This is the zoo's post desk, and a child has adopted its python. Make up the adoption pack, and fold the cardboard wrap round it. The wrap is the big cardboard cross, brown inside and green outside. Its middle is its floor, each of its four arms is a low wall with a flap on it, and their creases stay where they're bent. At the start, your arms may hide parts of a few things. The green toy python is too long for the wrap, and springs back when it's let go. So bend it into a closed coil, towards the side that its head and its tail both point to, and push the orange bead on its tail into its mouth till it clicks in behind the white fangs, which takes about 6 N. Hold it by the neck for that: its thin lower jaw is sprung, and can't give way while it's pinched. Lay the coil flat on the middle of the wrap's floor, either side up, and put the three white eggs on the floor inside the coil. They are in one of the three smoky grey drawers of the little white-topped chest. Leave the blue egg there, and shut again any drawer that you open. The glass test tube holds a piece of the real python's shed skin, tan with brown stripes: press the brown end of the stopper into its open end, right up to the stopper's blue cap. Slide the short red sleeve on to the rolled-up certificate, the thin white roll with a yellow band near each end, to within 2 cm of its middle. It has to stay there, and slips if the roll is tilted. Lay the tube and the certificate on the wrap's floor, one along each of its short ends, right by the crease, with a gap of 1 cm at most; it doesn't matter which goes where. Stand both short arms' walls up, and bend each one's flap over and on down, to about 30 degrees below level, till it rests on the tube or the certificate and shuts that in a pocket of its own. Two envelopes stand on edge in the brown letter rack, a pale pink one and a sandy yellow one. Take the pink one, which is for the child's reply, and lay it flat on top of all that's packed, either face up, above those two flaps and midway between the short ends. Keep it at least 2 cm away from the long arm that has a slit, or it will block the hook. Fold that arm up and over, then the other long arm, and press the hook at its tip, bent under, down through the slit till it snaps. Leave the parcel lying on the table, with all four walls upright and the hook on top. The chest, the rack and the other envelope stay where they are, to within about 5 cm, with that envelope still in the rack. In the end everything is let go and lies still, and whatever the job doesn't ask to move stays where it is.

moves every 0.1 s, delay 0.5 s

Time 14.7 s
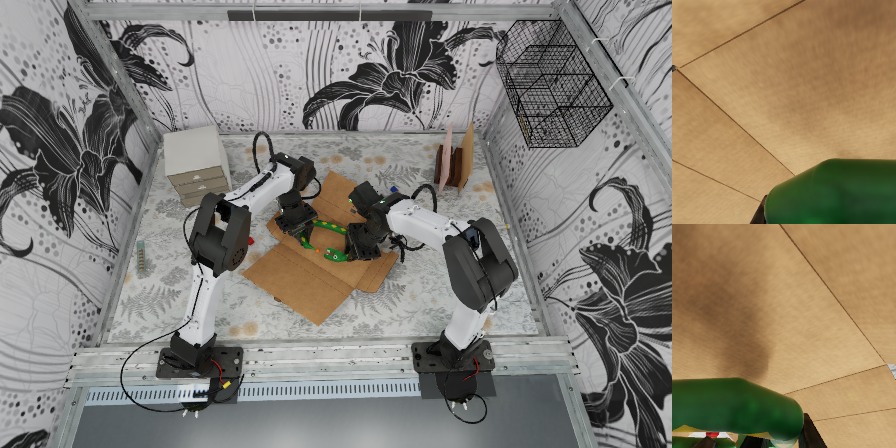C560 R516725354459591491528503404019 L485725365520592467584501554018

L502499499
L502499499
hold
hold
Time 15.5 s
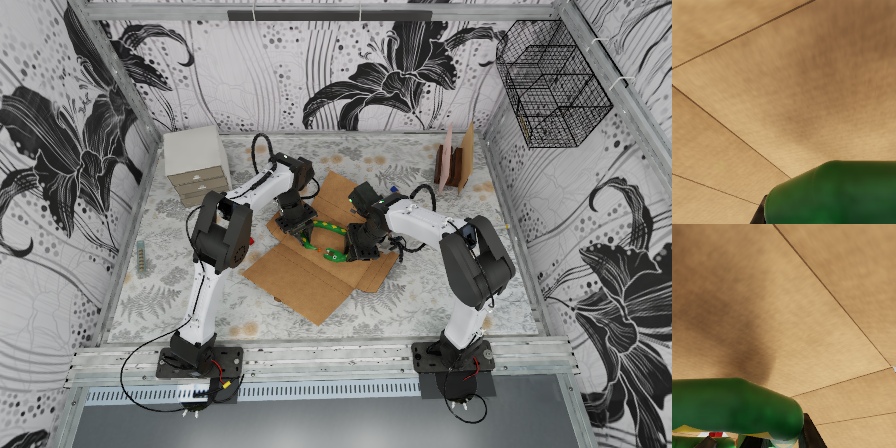C560 R515726355459590489526500403019 L486726365524590464582501557018

R493499501 L509500497
R493499503 L510499496
R492499504 L511499496
R490499503 L512499496
R489498503 L514498496
R487498505 L515498496
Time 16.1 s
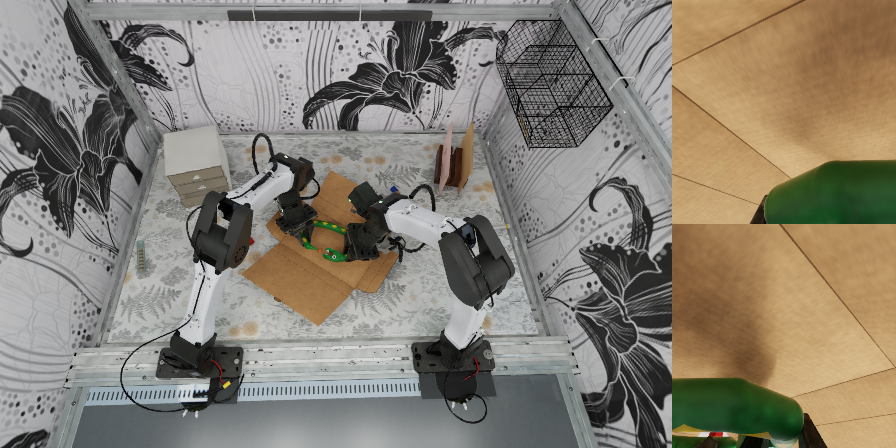C560 R515727355458590489526500403019 L486726365524590464582501557018

R488498505 L517498495
R487499506 L519498493
R485499506 L522498492502502498490
R485499507 L523497491502503498490
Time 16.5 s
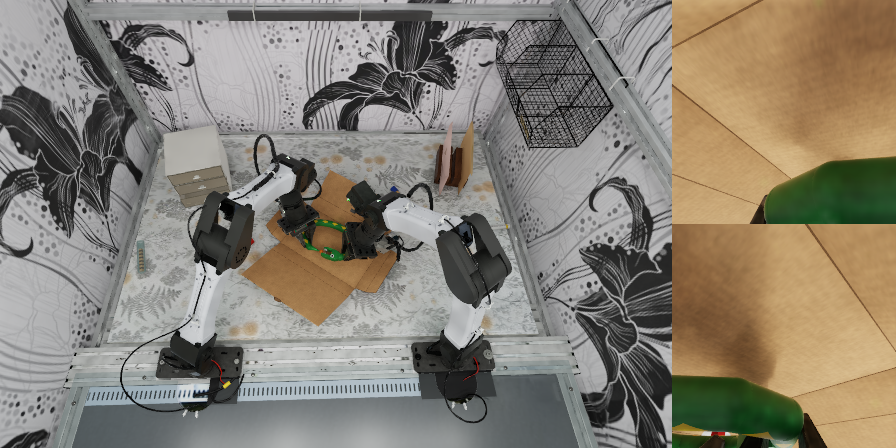C560 R513727356458590489526500403019 L487727364524590463582502557018

R486498507 L522497491502503498490
R489497506503500500490 L518496495502502497490
R488497507504500500490 L518495495502501497490
R492497507504500501490 L513496497502501497490
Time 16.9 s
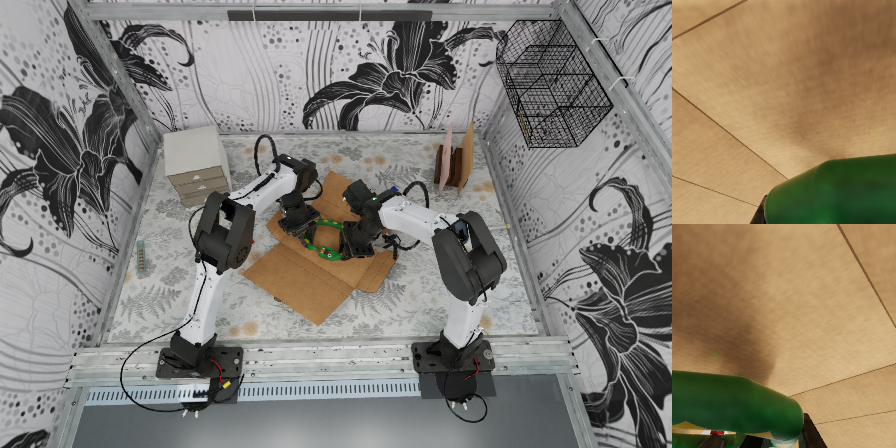C560 R511727356458590487527498404019 L488727365524590463581502558018

R496497506504500501490 L509495499502501497490
R500497505504500501490 L505496501502501497490
R503497503504500501490 L501496502502501497490
R503497502504500501490 L502496502502501498490
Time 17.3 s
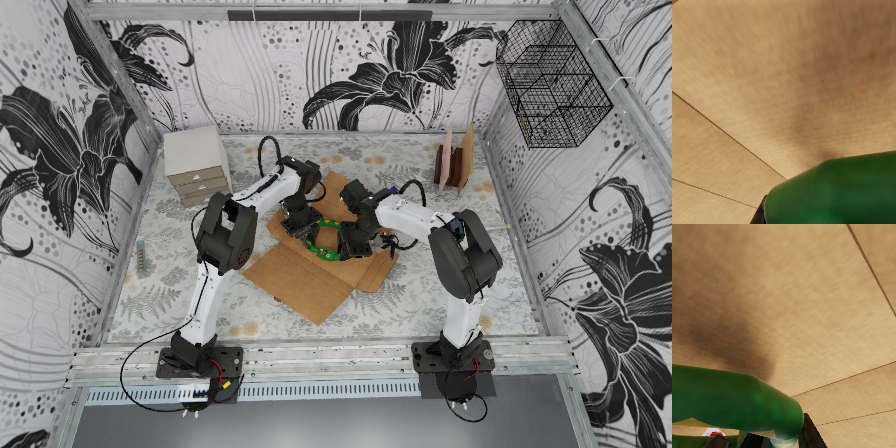C560 R511727356460590485526496404019 L490727363523590463582503557018

R502497501504499501490 L504496500501502498490
R501496501504499500490 L504496500501502498490
R501496501504499500490 L504495500501502498490
R501496501504499500490 L504495500501502498490
R502496500503499500490 L504495500501502498490
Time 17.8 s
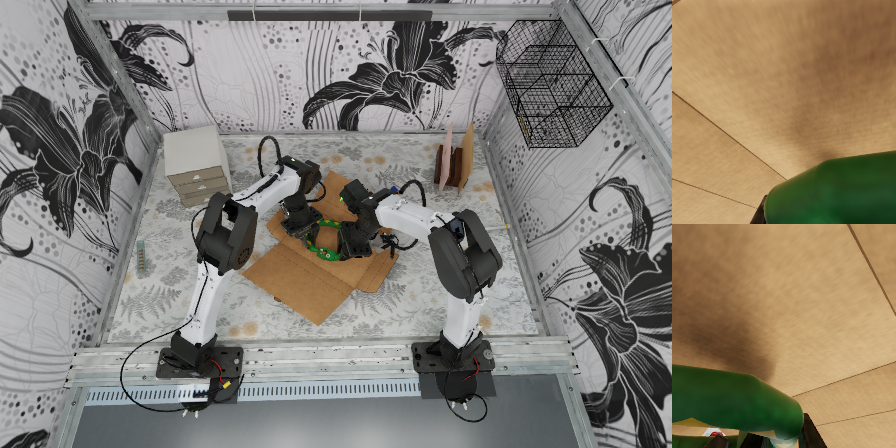C560 R510727356459590485526496404019 L490727364523590463582503557018

R501496501503499499490 L503496499
R501497501 L503497499
R501497501 L503498499
R501498502 L502498499
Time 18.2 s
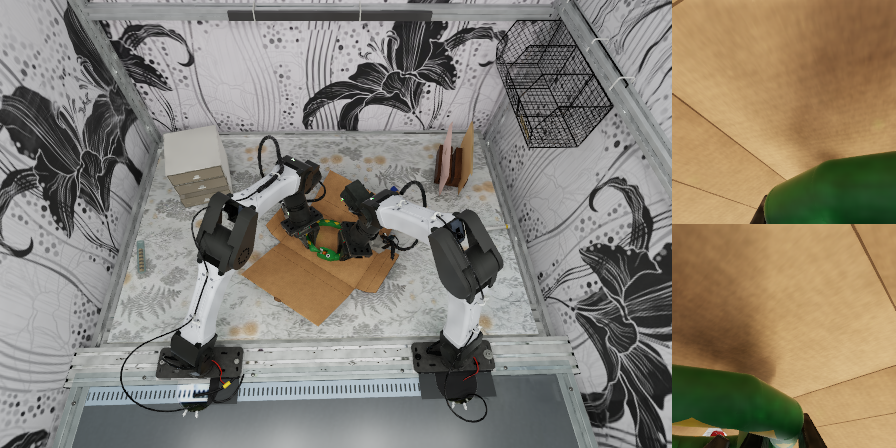C560 R511728356458590486526497403019 L490727364523590463582503557018

R501498502 L502498499
R500499502
R500499502
R500499502
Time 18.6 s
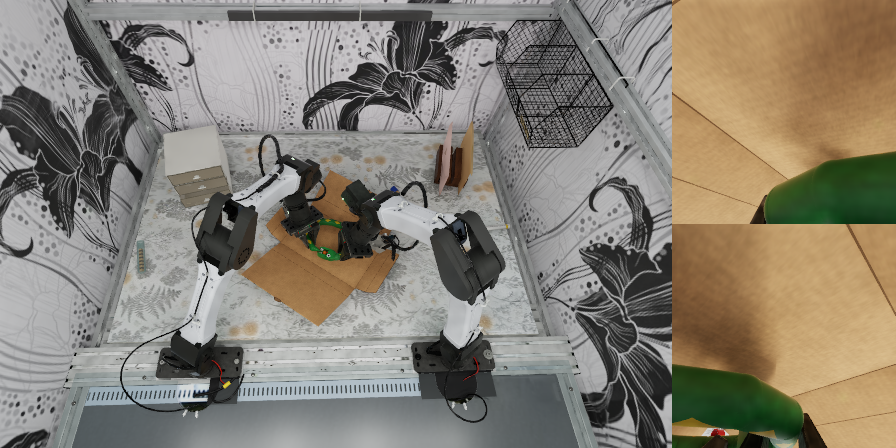C560 R511727356458590487526498403019 L490727364523590463583502556018

R500499502
hold
hold
hold
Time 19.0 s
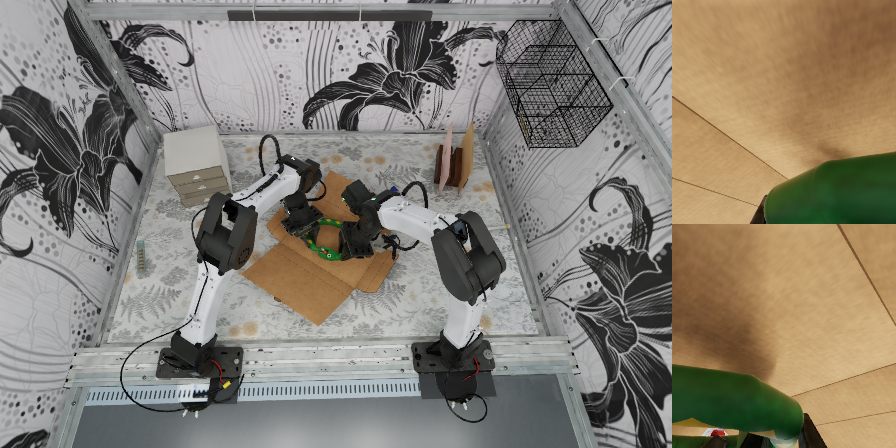C560 R511727356459590487526498403019 L490727364524590463583501556018

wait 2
R498501501 L499501500501499500490
R497503500 L499503500
R496508499501500501490 L499509499
R495513498 L497513498
R494517498 L496517497
R493518498 L496519498
R493516500 L496517498
R493515501 L496515499
R493511501 L496512499
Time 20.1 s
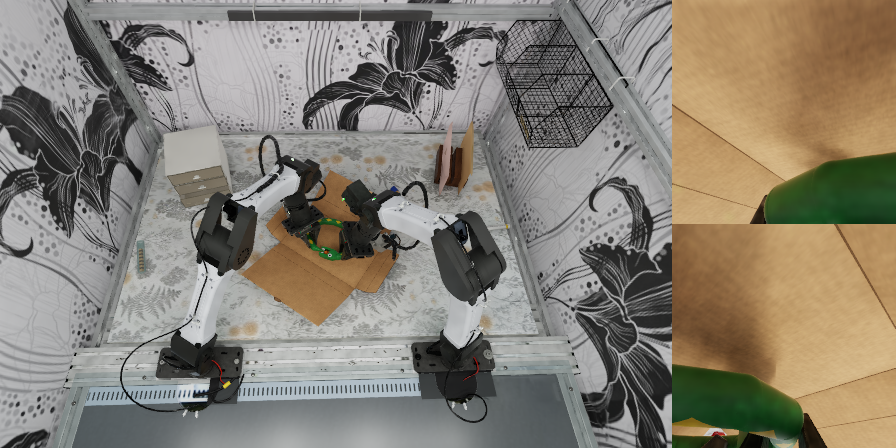C560 R512727356460591488526499403019 L491727364525590464583500556018

R493509501 L496509499
R493508501 L495508499
R492507501 L495507499
R492507500499500502516 L495507499500501503517
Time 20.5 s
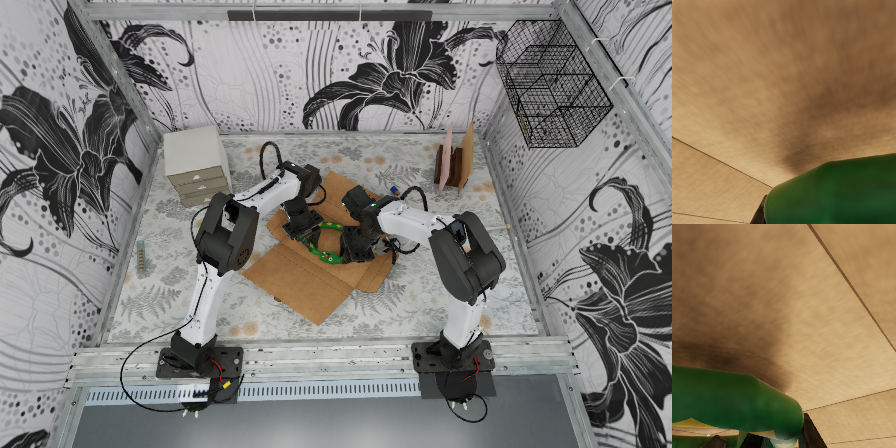C560 R512731355460591489526499404019 L491731363526590464583499556018

R492507500499500502516 L495507499500501503517
R493506500498500502514 L495506499500501503514
R501507495496501499500 L493507500500501504500
R505507494495501497500 L493506501501501504500
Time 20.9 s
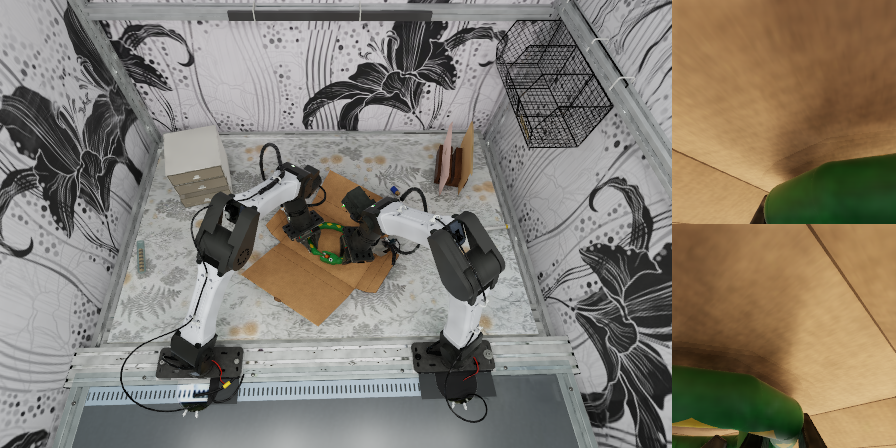C560 R512732355461591489526500403019 L491732363526590465583498556018

R506504494496501497500 L494505502501501504500
R506498495498502498500 L493500502502500503500
R507493496499502499500 L494495502503500502500
R508481496503502502500 L493482503505499499500
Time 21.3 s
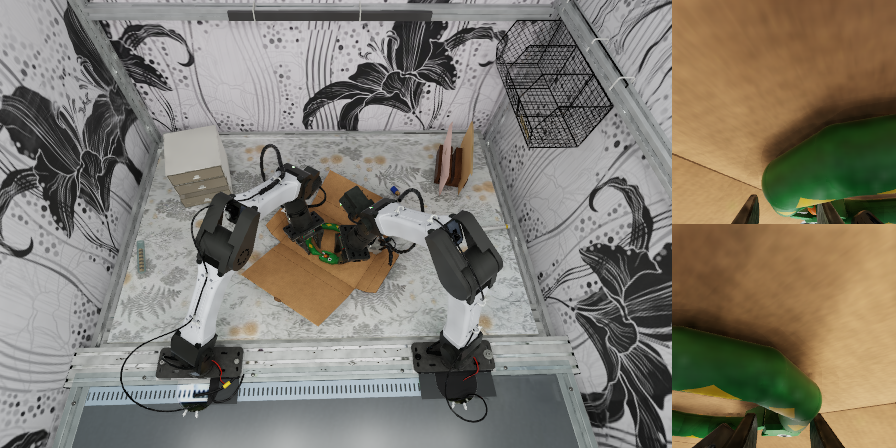C560 R509732357456590492527505404034 L492732363528589464582497557034

R510469495506501504500 L493468505508499497500
R515456497510496505500 L484458508514499496500
R518450501513492504500 L475455509517499496500
R528456515514481499505 L452469505520501501505
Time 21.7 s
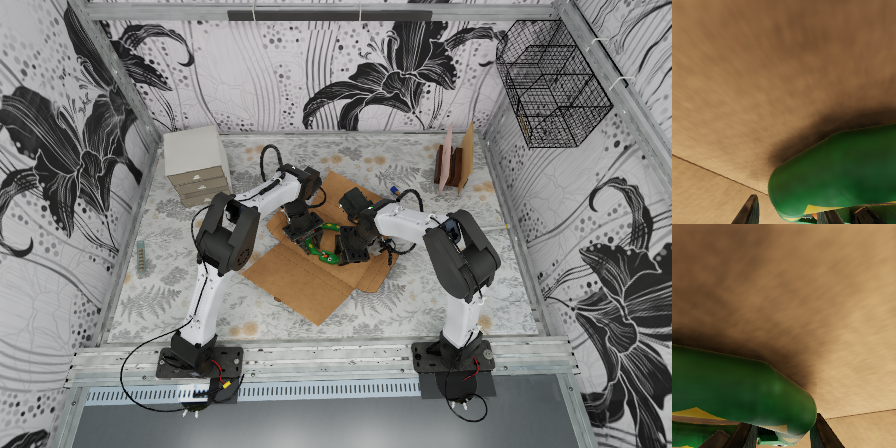C560 R509733356457590490527503404034 L491732363526590464583499556034

R535463526516470494505 L437483504522504506505
R539468541518461490508 L423496502523506510507
R542477544518454487505 L418500504525508512500
R544490541517451483507 L416501506527510513506
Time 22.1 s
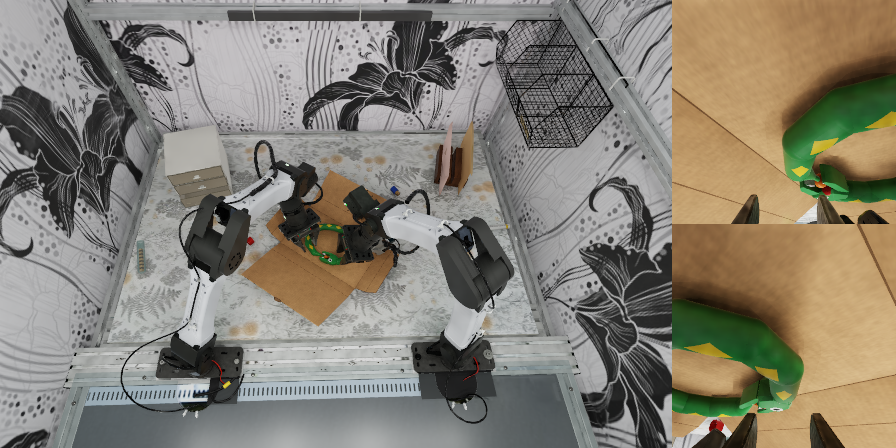C560 R511725355454589495528508404034 L488725362527592471582494556034

R546496539516449482505 L416500507528511513500
R547499539516449481507 L417499508529512514506
R547499541517448482505 L417499509528513514500
R547501543518449482506 L417498509528513515506
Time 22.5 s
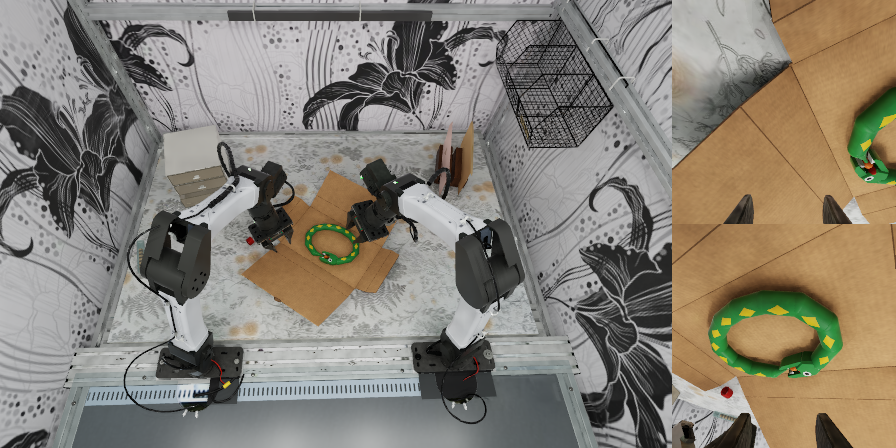C560 R518712368455589500549524416042 L468719358523596486583488554041

R546503545518449481500 L416497510528514516500
R545509548519449481500 L416495510528515516505
R544514551519449481500 L416494511529516517500
R543522549518451482500 L416492512529516518500
